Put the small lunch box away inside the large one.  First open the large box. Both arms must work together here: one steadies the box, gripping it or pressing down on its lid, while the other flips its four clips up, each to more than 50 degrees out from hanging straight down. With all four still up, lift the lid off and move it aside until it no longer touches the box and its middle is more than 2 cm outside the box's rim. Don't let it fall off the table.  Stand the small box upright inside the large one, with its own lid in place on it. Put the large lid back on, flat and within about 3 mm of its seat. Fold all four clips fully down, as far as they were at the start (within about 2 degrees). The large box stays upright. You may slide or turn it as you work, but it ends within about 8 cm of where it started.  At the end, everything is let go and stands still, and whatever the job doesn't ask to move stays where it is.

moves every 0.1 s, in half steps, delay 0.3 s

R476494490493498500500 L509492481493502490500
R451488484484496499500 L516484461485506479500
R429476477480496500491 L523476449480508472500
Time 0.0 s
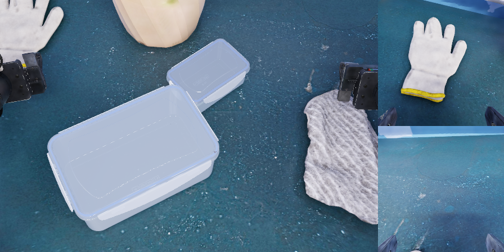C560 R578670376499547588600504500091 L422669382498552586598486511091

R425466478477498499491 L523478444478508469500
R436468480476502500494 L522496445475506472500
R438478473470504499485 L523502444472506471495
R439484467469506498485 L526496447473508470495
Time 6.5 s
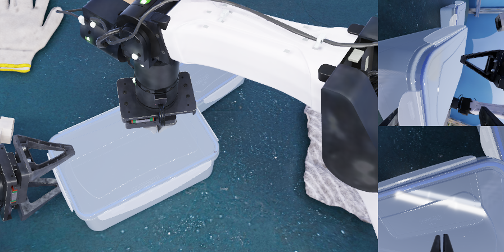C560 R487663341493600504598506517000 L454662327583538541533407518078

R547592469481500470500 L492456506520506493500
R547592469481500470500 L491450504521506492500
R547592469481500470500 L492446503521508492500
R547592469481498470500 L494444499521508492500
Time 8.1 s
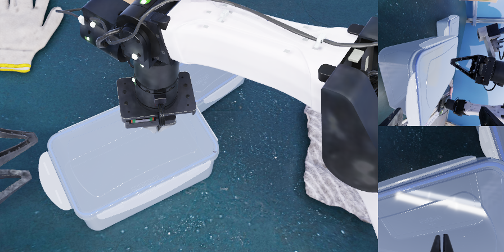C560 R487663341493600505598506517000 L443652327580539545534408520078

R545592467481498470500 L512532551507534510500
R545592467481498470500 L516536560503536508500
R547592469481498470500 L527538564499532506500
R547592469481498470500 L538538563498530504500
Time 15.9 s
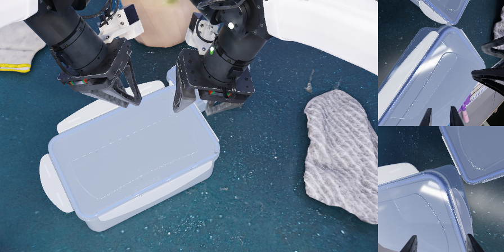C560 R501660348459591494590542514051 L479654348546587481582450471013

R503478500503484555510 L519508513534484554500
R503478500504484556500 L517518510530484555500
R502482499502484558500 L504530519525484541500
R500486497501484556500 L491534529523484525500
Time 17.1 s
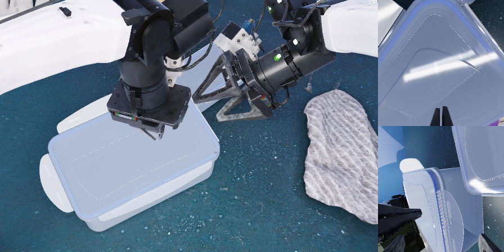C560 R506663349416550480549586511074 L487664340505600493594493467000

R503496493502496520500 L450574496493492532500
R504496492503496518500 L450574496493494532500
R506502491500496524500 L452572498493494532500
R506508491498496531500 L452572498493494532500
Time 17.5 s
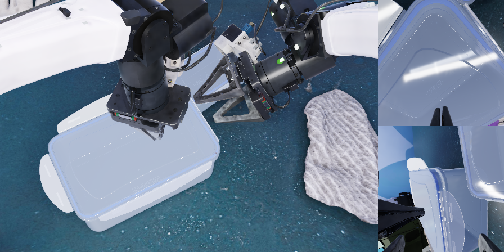C560 R505663349412543478542590511074 L487664340505600493594493467000

R507510490495494534500 L452572498493494532500
R506502491498496528500 L452570498493494532500
R504490492504496522500 L452572498493494532500
R503482493507498517500 L452570498493494532500
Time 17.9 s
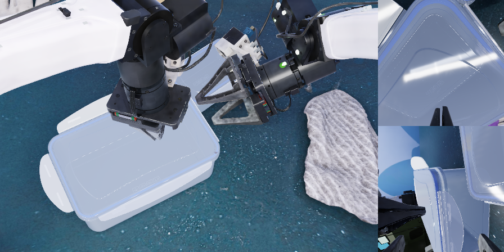C560 R506665349410536477535593509074 L487664340505600493594493467000

R503486493505498514500 L452570498493494532500
R503488493505498511500 L452570498493494532500
R504488492504498509500 L452572498493494532500
R505490494503500508500 L452570498493494532500
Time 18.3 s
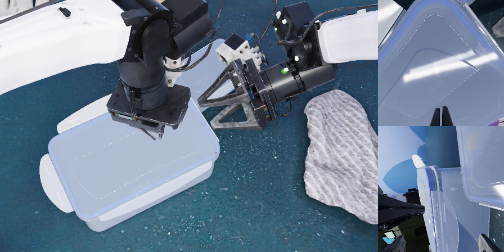C560 R506666349408530475529595508074 L487664340505600493594493467000

R505492496502500506500 L452570498493494532500
R502492499 L452572498493494532500
R498490501 L452572498493494532500
R498492501 L452570498493494532500
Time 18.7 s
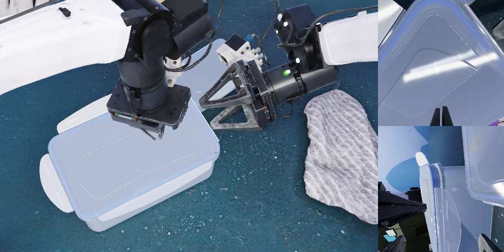C560 R506666348407527475526596508074 L487664340505600493594493467000

R498494501 L452570498493494532500
R498494501 L452572498493494532500
R500496500 L452570498493494532500
L452570498493494532500
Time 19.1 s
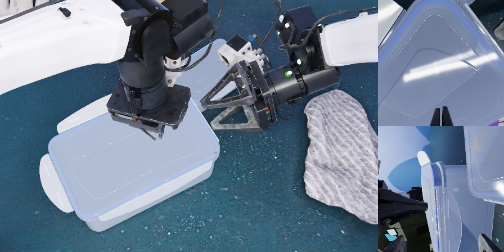C560 R506666348407526475524597509074 L487664340505600493594493467000

L452570498493494532500
L452572498493494532500
L452572498493494532500
R488500494 L452570498493494532500
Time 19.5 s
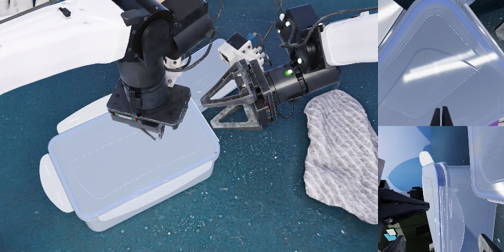C560 R506665348407526475524597510074 L487664340505600493594493467000

R478502486500498500500 L452572498493494532500
R470500482 L452572498493494532500
R465500483 L452570498493494532500
R470476489501498504500 L452570498493494532500
R477452499504496512500 L452572498493494532500
R486450508506498515500 L452572498493494532500
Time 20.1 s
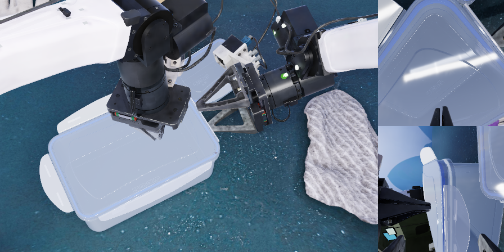C560 R504665346407525475523597510074 L487664340505600493594493467000

R488450511509496516500 L452572498493494532500
R495448514510496517500 L452572498495494531500
R500448517512498516500 L452572498493494532500
R503444518510496517500 L452572498493494532500
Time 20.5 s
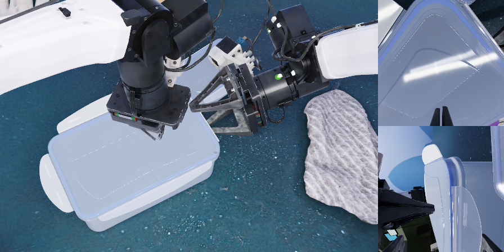C560 R502663345407526475524597509075 L487664340505600493594493467000

R505438516508496519500 L452570498495494531500
R505436514507496520500 L452572498495494531500
R503434510507494520500 L452572498493494532500
R500434510506494518500 L452572498493494532500
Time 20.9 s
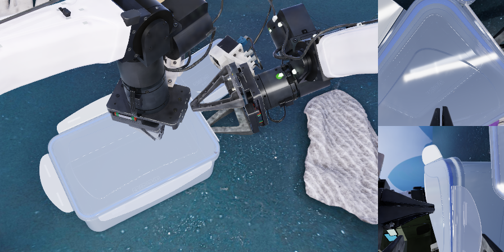C560 R503663345407526475525597509075 L487664340505600493594493467000

R499434508505494516500 L452572498495494531500
R497440507505494514500 L452572498495494531500
R495444504505494511500 L452572498493494532500
R504458505505496506500 L452572498493494532500
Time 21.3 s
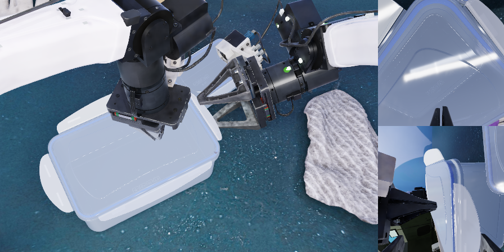C560 R505661347407527476526596508075 L487664340505600493594493467000

R514472509503498500500 L452570498495494531500
R523468515 L452572498493494532500
R531462519 L452572498493494532500
R532474504514496495500 L452572498493494532500
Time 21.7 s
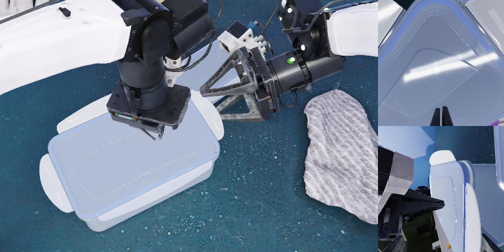C560 R506657348407527475525596509075 L487664340505600493594493467000

R528492480525492490500 L452572498495494531500
R522510459534488483500 L452572498493494532500
R522512455542488477500 L452570498493494532500
R520514459548488475500 L452572498495494531500
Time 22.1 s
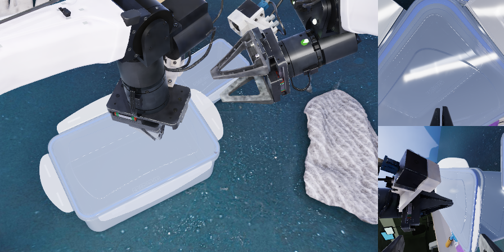C560 R510651351407527477524596516075 L487664340505600493594493467000

R519520464550488474500 L452570498495494531500
R514526468549488472500 L452572498493494532500
R513528473551490471500 L452572498493494532500
R511528477551490471500 L452572498493494532500
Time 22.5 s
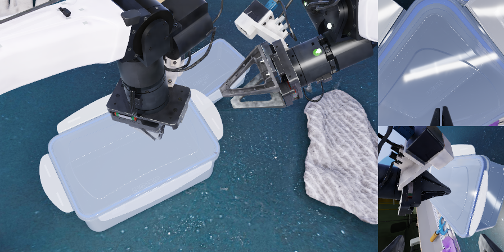C560 R513649344410538479529589536075 L487664340505600493594493467000

R509528481553492471500 L452570498495494531500
R507528485553492471500 L452572498495494531500
R505528489553492471500 L452572498493494532500
R504528495553494471500 L452570498493494532500
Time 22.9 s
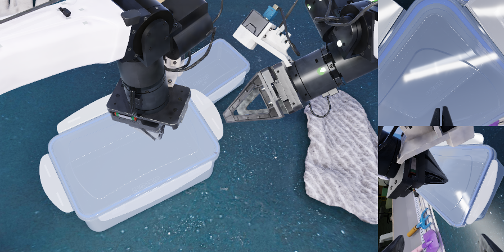C560 R515649338416552484534573559075 L487664340505600493594493467000

R502528496553494471500 L452572498493494532500
R500528497553496471500 L452572498493494532500
R498524501553496471500 L452570498495494531500
R496524505556498472500 L452572498495494531500
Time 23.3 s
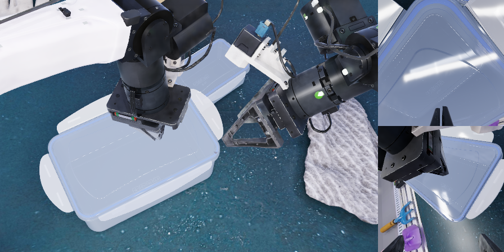C560 R515651333423563494536552577075 L487664340505600493594493467000

R494522509556498472500 L452570498493494532500
R494522512556500472500 L452572498493494532500
R492520516557500473500 L452572498493494532500
R490518517557502473500 L452572498495494531500
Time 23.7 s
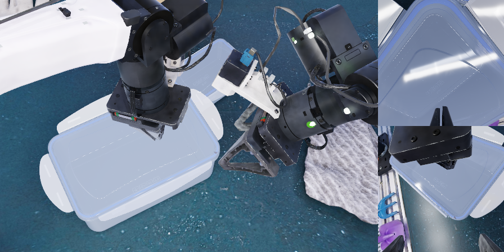C560 R513653329430571505534527590075 L487664340505600493594493467000

R488516518558502475500 L452572498493494532500
R485512521560504477500 L452572498493494532500
R484510522560504477500 L452570498495494531500
R482508523560504477500 L452572498493494532500
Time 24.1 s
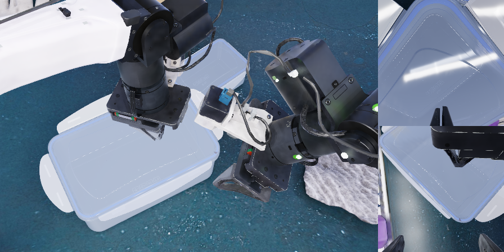C560 R511655325438576518528500596075 L487664340505600493594493467000

R479504525561504478500 L452572498493494532500
R478506524562504480500 L452572498493494532500
R475508523562504480500 L452570498495494531500
R475510523561504478500 L452572498495494531500
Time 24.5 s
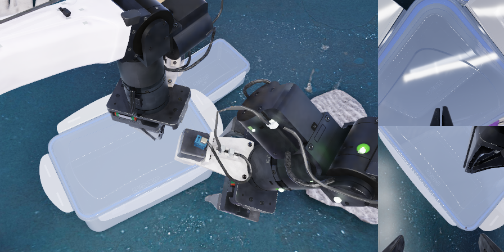C560 R507657322444576533519473594075 L487664340505600493594493467000

R472504523562506480500 L452572498493494532500
R469502522563504482500 L452572498493494532500
R468500521564504483500 L452572498493494532500
R468500518563504484500 L452570498493494532500
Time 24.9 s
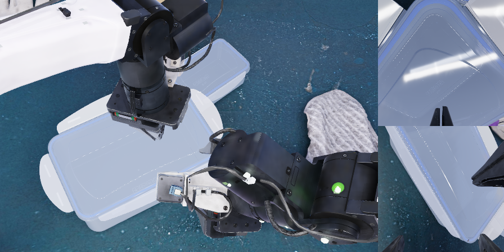C560 R503660320449572548507449586075 L487664340505600493594493467000

R466496515563502484500 L452570498495494531500
R466494515559502487500 L452572498495494531500
R471492514553504489500 L452572498493494532500
R476490515547504493500 L452572498493494532500
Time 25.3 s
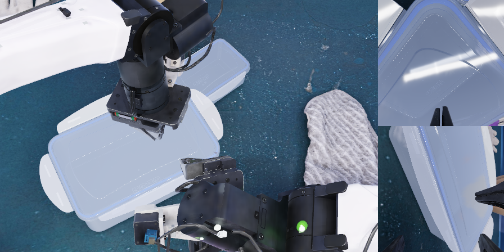C560 R497662318453563562494428569075 L487664340505600493594493467000

R487486517535508497500 L452572498493494532500
R489486515530508501500 L452572498493494532500
R491490511529508499500 L452570498495494531500
R487498507528506497500 L452572498493494532500
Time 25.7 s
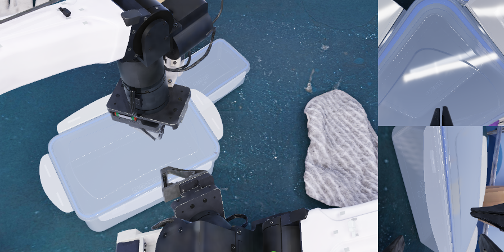C560 R492663317454553571483416552075 L487664340505600493594493467000

R489500505528504495500 L452572498493494532500
R489500505526504496500 L452572498495494531500
R493496507523506498500 L452570498495494531500
R499496508518508502500 L452572498493494532500
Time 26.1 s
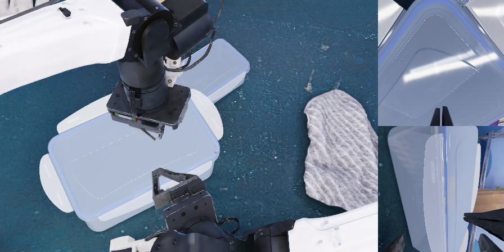C560 R489663317454547575480412543075 L487664340505600493594493467000

R504494512514510502500 L452572498493494532500
R505496511512510503500 L452570498493494532500
R507498510510510503500 L452570498495494531500
R509500509508510501500 L452572498495494531500
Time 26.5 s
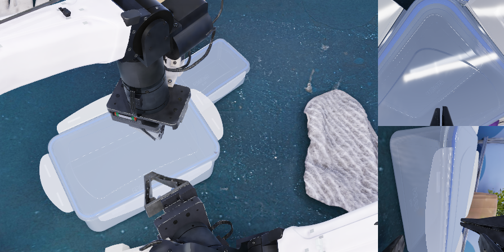C560 R487663317453543577477410536075 L487664340505600493594493467000

R507500507508510501500 L452572498493494532500
R506498505506508501500 L452570498493494532500
R504498505 L452572498493494532500
R502498503 L452570498495494531500
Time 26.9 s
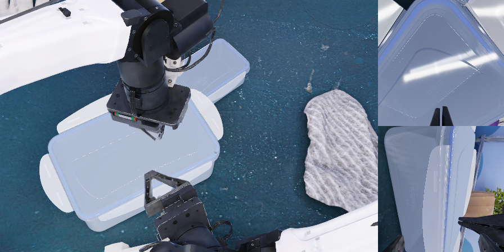C560 R488663317454541579478409534075 L487664340505600493594493467000

L452572498493494532500
L452572498493494532500
L452572498493494532500
L452570498495494531500
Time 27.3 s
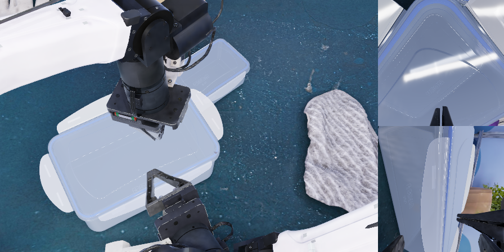C560 R488663318456539581478408532075 L487664340505600493594493467000

R493500510 L452570498495494531500
R486500522 L452570498493494532500
R481500528 L452572498493494532500
R475496530 L452572498495494531500
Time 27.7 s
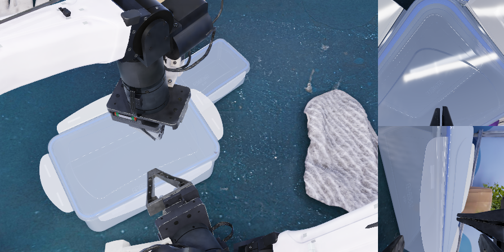C560 R488663318456539581479408533075 L487664340505600493594493467000

R463460524502496513500 L452570498495494531500
R455424520506498525500 L452572498493494532500
R457422512505498528500 L452570498493494532500
R465428503505498524500 L452572498493494532500
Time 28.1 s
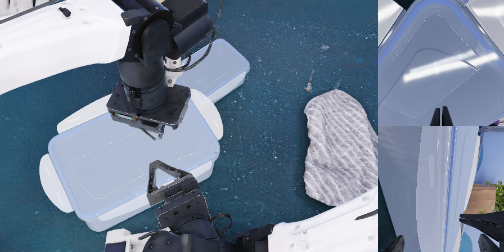C560 R489664322459539583479408533075 L487664340505600493594493467000

R478438496502498520500 L452572498495494531500
R480438490502498520500 L452572498495494531500
R483434490502500520500 L452572498493494532500
R487428489504500522500 L452572498493494532500
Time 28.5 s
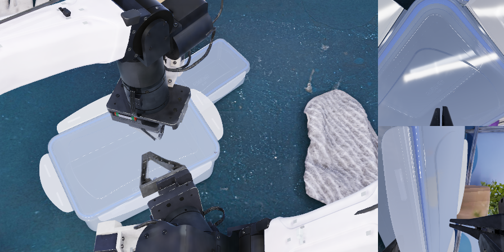C560 R486661323458536583483407532075 L487664340505600493594493467000

R490428490504502522500 L452572498495494531500
R491426491504504522500 L452572498493494532500
R493426493504504522500 L452572498493494532500
R494428495502504520500 L452572498495494531500
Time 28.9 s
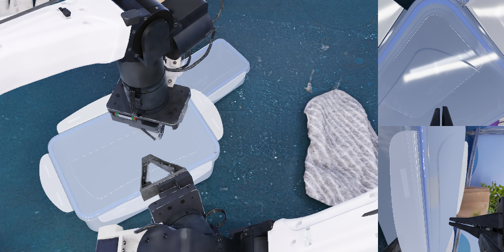C560 R487660322457537582481407532075 L487664340505600493594493467000

R495432496502504516500 L452572498495494531500
R495436496501502512500 L452572498493494532500
R498460497501502504494 L452572498493494532500
R498480497501500502494 L452572498493494532500
